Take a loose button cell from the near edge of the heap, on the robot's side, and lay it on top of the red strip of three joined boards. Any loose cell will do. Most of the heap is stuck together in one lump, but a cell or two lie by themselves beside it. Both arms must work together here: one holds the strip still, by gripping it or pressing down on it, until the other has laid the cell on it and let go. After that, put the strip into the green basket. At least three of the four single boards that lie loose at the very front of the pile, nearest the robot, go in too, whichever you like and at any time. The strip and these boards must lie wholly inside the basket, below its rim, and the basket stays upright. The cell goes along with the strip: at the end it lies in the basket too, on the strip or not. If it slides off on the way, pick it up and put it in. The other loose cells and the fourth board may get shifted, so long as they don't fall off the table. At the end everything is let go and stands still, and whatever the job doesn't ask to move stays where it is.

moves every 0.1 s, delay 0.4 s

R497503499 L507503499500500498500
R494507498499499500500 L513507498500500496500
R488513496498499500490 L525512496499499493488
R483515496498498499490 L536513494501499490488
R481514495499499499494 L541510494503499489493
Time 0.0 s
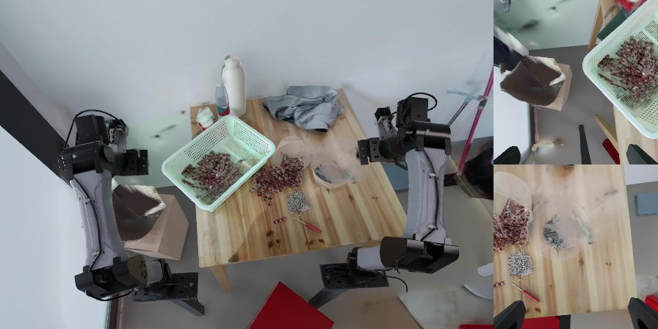C557 R594672368498589545600499506092 L416669361497586551600500506092

R482512495501500499491 L540509493504497488490
R483511495502501499492 L541509496504496487490
R484511495502501499500 L541510497503496486495
R484512496501501499492 L542510498503496485490
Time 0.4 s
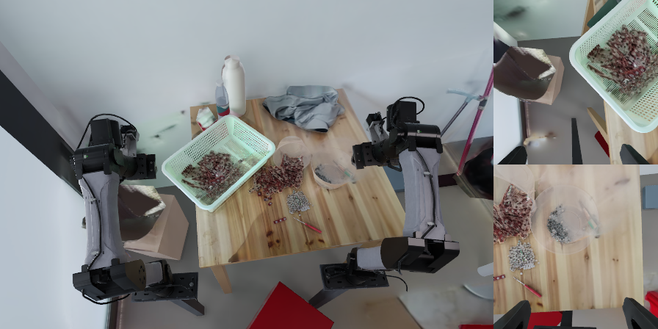C557 R591678367496592539600500509083 L422675360502589546600495505081

R484513497501502499492 L542510498504496484490
R484513497501502499500 L542510498504496484495
R484513496501502500492 L543509498504496484491
R484512496501502500492 L544508499504496484491
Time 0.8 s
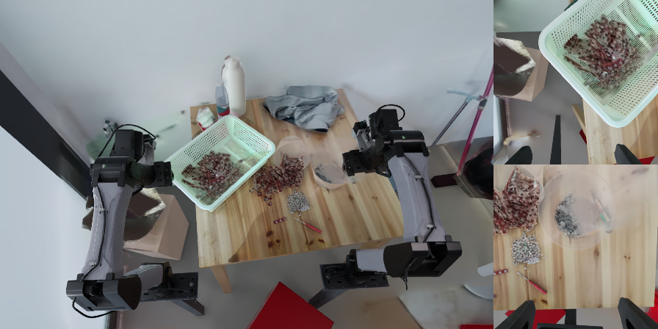C557 R584684365496594535599500512074 L435681356510589545599486506072

R484513496501501500500 L544508499503496484494
R483513496501501500492 L543508499503495483490
R483514496501501500492 L543507500503495483490
R483513496501501500500 L543507500503495483495
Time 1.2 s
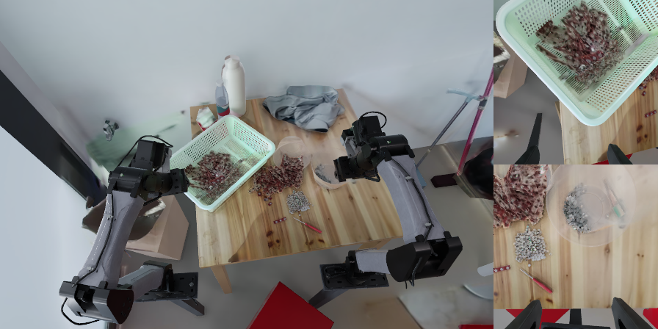C557 R578692363496595531599499515061 L450689354521588543596473507057

R483514496501502499492 L544506501504496483490
R483514497500502499492 L544506501504495483490
R483515497500502500500 L543505501504495483494
R484517498499502500492 L544504502504495482490
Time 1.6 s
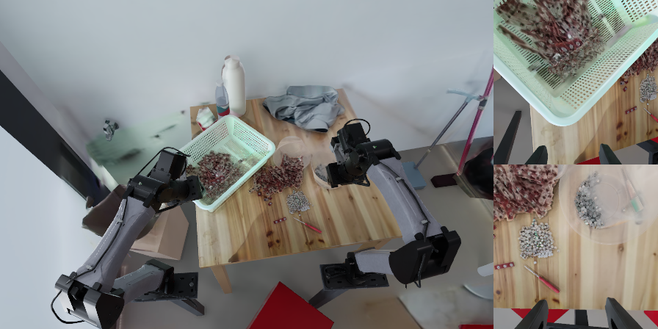C557 R571698361496596527599500517052 L463696351531585542592462509046

R483520497498501499492 L544503503504495482491
R483521498498501499500 L543503504504495482495
R483522498497501499493 L545504504504495483490
R484523498498502499493 L546507505503495483490
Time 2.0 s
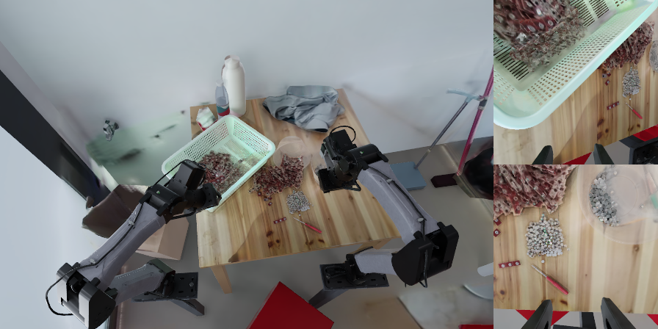C557 R565703359495597525598500519043 L476703349541582540587451511034

R484522498498502499500 L546508505503495483495
R484523498498501499494 L545508505503494483491
R485524499498501499494 L546506505504495483491
R485525499 L546506506504495483495
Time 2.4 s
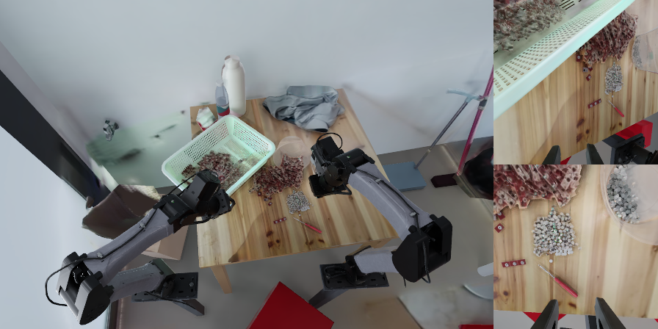C557 R559710357495598521598500521032 L488709346551576540579441512021

R486526498499501499500 L544508507504495483500
R486525499 L543510507504495483500
R488525500499502499500 L542510507504496483500
R489524501500502499494 L538509509504496484489
